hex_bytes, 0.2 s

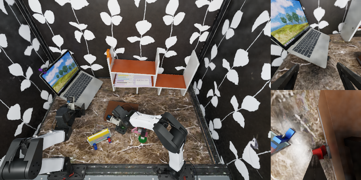R -94 851 385, -35 92 18, 38 -4 92, 0. L -384 752 503, -7 27 96, 99 11 4, 96. Camera 882, 1 76 65, 100 -2 0

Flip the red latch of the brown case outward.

7C57C472681D77783AFFF77084F7B88156DC7F0000
